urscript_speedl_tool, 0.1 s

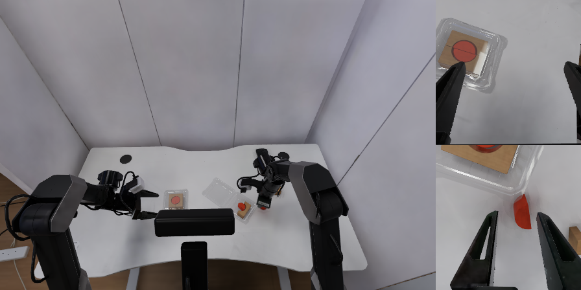R 169 821 415, -11 99 7, 30 -3 95, 34. L -227 758 369, 85 50 16, 31 -23 -92, 88. Camera 891, 0 75 66, 100 0 0

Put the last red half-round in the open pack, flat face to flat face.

speedl(in_tool([-0.036, 0.004, 0.002, 0.10, -0.10, -0.34]), a=5) # right
rq_move(157) # right
speedl(in_tool([0.000, 0.000, 0.000, 0.00, 0.00, 0.00]), a=5) # left
rq_move(11) # left
